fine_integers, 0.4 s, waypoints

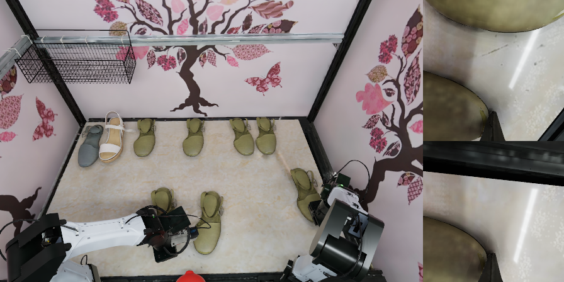R 198 -454 15, 3 -12 -99, -99 -13 -2, 0. L 121 86 19, 4 -7 -100, -95 -31 -2, 0. Camera -124 -50 884, 64 -2 -77, -3 -100 1
19765,-45414,1530,23047,-20300,1613,0,12129,8595,1859,25080,-18311,1143,0

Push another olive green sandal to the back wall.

26643,-43997,1892,22299,-22532,1325,0,17902,11181,1660,23770,-20401,1189,0
